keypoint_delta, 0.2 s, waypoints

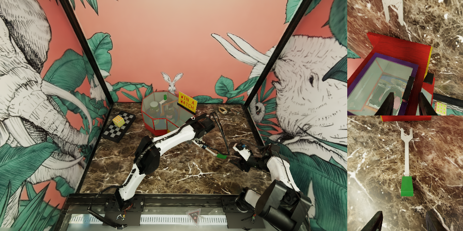R 354 768 334, -57 67 48, 66 2 75, 54. L 88 728 467, -17 83 54, -62 33 -71, 31. Camera 874, 1 76 65, 100 -1 0

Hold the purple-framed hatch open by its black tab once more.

R500495499497499498502498505 L492476482494502495498500503
